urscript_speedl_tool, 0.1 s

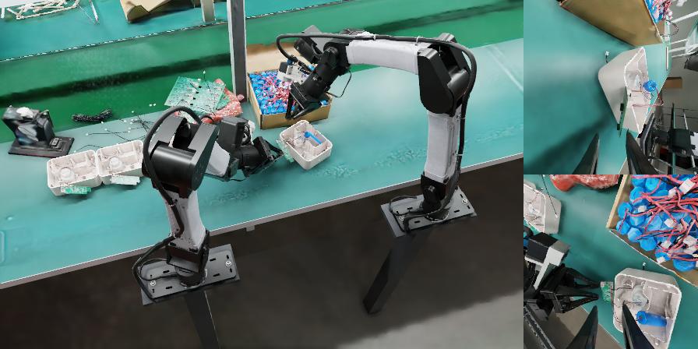R 82 886 811, -50 85 -15, 67 49 56, 24. L 39 959 731, 72 53 46, 58 -82 4, 26. Camera 1004, 0 82 57, 100 0 0

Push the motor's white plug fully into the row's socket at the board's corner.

speedl(in_tool([0.000, 0.000, 0.000, 0.00, 0.00, 0.00]), a=5) # right
rq_move(184) # right
speedl(in_tool([0.024, 0.058, -0.116, 0.00, 0.00, 0.00]), a=5) # left
rq_move(154) # left
